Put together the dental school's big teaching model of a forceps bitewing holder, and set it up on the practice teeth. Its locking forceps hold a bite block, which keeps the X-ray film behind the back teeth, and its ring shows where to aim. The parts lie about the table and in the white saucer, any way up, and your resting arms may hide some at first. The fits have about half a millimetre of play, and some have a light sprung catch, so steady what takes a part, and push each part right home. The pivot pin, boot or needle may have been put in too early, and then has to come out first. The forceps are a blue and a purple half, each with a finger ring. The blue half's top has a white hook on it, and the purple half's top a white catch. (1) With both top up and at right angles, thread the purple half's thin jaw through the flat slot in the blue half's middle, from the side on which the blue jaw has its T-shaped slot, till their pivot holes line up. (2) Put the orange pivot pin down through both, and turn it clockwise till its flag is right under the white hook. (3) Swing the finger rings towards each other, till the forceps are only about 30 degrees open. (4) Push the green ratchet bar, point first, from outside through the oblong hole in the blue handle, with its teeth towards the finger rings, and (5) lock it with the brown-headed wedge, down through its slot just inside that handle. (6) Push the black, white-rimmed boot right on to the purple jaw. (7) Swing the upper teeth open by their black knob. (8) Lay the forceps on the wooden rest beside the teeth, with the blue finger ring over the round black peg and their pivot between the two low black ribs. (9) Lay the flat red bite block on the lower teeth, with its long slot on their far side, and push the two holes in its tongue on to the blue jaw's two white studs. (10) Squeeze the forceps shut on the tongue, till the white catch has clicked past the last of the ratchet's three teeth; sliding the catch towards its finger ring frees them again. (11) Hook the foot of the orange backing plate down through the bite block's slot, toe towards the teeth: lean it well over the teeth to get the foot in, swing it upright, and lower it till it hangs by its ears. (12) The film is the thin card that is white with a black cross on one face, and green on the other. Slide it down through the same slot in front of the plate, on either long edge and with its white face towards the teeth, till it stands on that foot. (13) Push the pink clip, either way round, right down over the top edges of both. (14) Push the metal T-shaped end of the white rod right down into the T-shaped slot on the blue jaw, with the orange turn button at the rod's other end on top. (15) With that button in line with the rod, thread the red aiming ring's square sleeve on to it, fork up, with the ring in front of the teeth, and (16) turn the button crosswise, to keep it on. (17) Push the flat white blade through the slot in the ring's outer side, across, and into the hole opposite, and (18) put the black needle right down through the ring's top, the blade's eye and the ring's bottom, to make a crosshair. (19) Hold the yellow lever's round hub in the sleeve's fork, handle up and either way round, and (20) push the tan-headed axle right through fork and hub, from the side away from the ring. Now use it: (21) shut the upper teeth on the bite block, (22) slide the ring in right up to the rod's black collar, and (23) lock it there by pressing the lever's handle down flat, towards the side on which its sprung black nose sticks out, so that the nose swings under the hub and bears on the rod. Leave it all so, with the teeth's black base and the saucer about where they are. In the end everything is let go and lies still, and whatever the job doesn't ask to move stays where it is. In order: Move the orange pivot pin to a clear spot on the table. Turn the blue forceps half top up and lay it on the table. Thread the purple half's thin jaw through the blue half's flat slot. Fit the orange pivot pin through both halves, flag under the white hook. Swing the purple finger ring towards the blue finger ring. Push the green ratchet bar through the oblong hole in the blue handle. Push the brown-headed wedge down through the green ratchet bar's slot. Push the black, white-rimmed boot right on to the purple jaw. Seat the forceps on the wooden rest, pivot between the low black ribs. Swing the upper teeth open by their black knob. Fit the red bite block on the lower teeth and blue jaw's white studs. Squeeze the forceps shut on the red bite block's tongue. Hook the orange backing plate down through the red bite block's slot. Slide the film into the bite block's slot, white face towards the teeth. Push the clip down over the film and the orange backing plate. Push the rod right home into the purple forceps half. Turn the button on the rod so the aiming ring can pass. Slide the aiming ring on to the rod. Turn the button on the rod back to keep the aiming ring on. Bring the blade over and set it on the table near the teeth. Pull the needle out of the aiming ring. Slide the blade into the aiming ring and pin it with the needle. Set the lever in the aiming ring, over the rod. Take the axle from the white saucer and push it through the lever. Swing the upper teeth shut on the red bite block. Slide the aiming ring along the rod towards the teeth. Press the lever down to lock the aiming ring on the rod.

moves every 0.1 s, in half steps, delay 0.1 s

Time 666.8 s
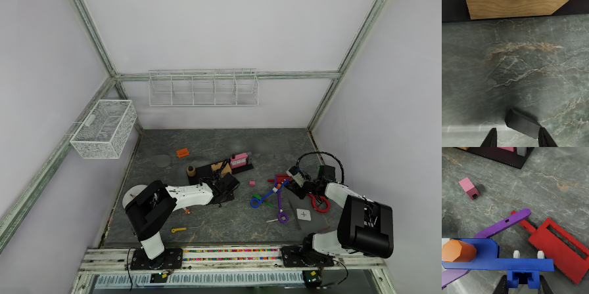C551 R587702355445570546568506573026 L504705340524588541596473503038

L530470517529560481500
L528470516532562480500
L529468514532562480500
L527468513532562480500
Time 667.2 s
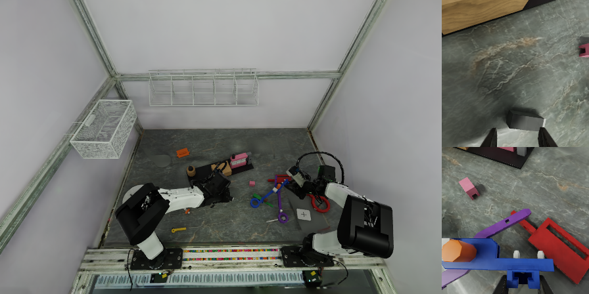C551 R587702355445570546568506573026 L501706341539583539592469476038

L527466513532562480500
L527466510533562478500
L525466509533564478500
L525466506533564478500
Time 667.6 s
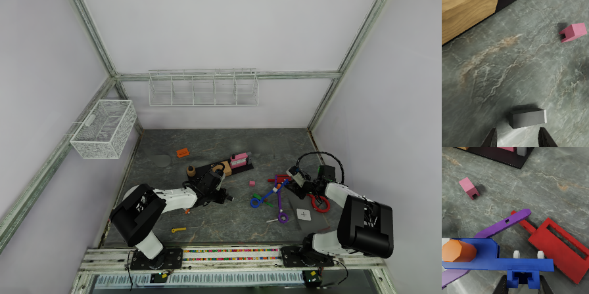C551 R587702355445570546568506573026 L499707342553578534580467451038

L525466506533564478500
L522470502533564478500
L520476499530564479500
L517484496529564481500
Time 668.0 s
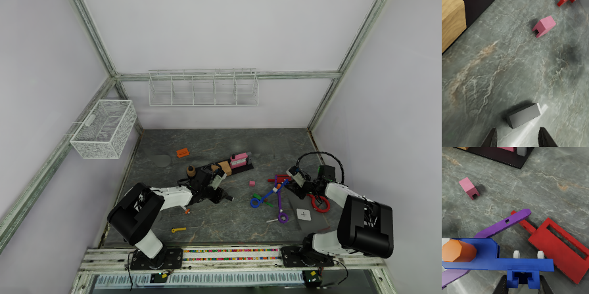C551 R587702355445570546568506573026 L499705344565571527565468431038

L513490494528564482500
L513490494528564482500
L514486497527564480500
L514484500527564480500
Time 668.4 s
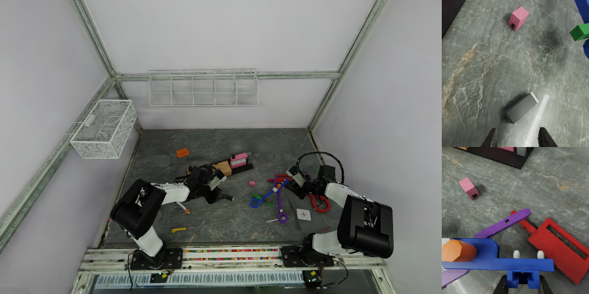C551 R587702355445570546568506573026 L497706345575565513539472412038

L512486496526564481500
L508488491525564480500
L506492487522562481500
L501494487522562481500
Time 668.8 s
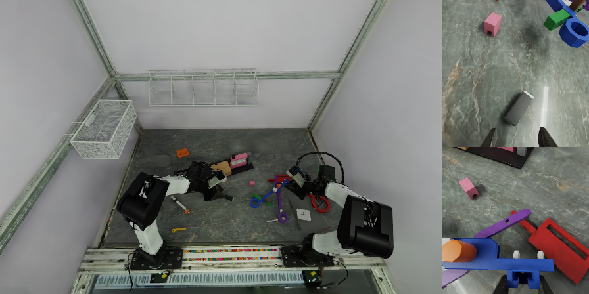C551 R587702355445570546568506573026 L498705348580560499513481403038

L499496483520562480500
L499498480520562480500
L500500488518558479500
L502502497517554480500
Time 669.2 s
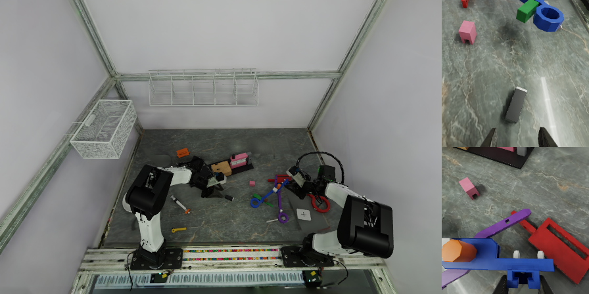C551 R587702355445570546568506573026 L498706349580557482485491402038

L502498497512538481500
L502502494508530484500
L500506488504524486500
L505512496501522487500
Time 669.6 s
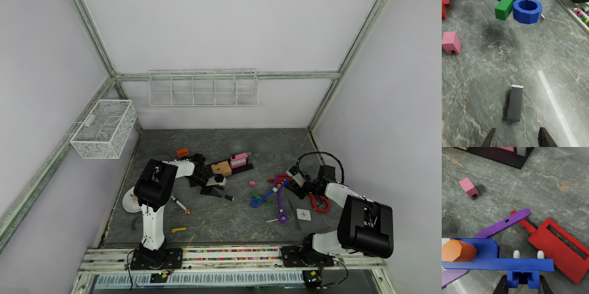C551 R587702355445570546568506573026 L498707351578556473468499405038

L504510498501516487500
L505508503499514487500
L506506506499510487500
L508504510498508489500
